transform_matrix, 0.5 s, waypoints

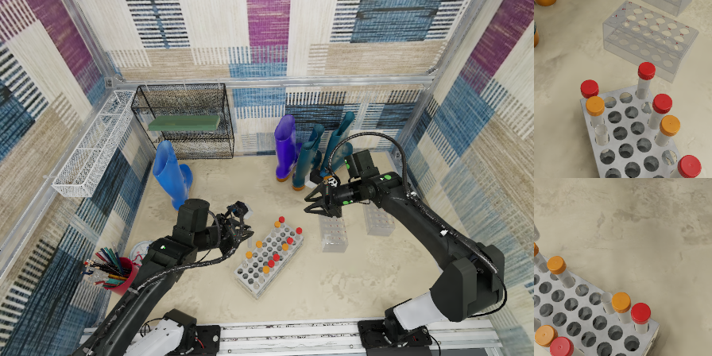R 306 -70 246, 11 82 -56, 98 -18 -6, 36. L 228 111 239, 40 -75 -52, -87 -48 3, 14. Camera -107 58 887, 63 -1 -78, -3 -100 -1
right matrix: 0.151 0.982 0.110 0.306 0.543 -0.176 0.821 -0.070 0.826 -0.064 -0.560 0.246; gripper: 0.036
left matrix: 0.277 -0.874 0.398 0.228 -0.444 -0.484 -0.754 0.111 0.852 0.032 -0.522 0.239; gripper: 0.014

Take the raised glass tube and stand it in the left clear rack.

right matrix: -0.026 0.993 -0.113 0.315 0.475 0.111 0.873 -0.023 0.879 -0.031 -0.475 0.239
left matrix: 0.134 -0.964 0.231 0.286 -0.464 -0.266 -0.845 0.070 0.876 0.006 -0.483 0.250; gripper: 0.010
